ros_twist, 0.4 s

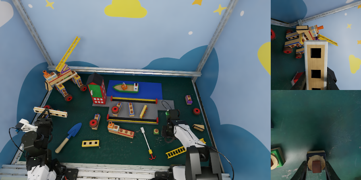R 240 -302 24, 22 -7 -97, -18 -98 3, 30. L 258 376 216, 98 22 4, 2 -26 97, 31. Camera -115 -76 901, 62 -1 -78, 3 -100 3

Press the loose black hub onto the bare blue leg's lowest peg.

right_twist: {linear: {x: 0.079, y: 0.126, z: 0.090}, angular: {x: 0.11, y: -0.16, z: 0.33}}
right_gripper: {position: 0.000}
left_twist: {linear: {x: 0.000, y: 0.000, z: 0.000}, angular: {x: 0.00, y: 0.00, z: 0.00}}
left_gripper: {position: 0.000}
